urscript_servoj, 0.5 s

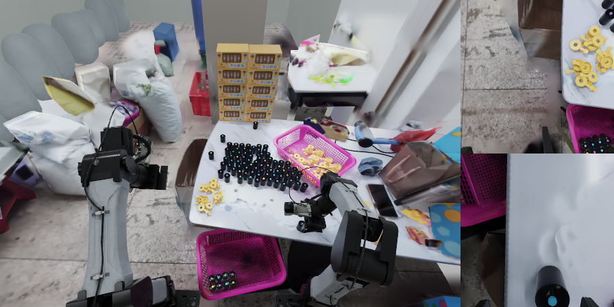R joints -15 94 62 -64 -17 -101, 260 -247 76, -1 30 -95, 100 -8 -4, 63. L joints 14 76 99 -83 7 12, 276 276 318, 50 1 -87, 0 -100 0, 92. Camera -96 19 846, 68 2 -74, 3 -100 0
servoj([-0.2572, 1.6376, 1.0875, -1.1152, -0.2900, -1.7577]) # right
rq_move(79) # right
servoj([0.2432, 1.3318, 1.7249, -1.4519, 0.1169, 0.2098]) # left
rq_move(0) # left

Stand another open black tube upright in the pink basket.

servoj([-0.3126, 1.6717, 1.0998, -1.0759, -0.3032, -1.7760]) # right
rq_move(77) # right
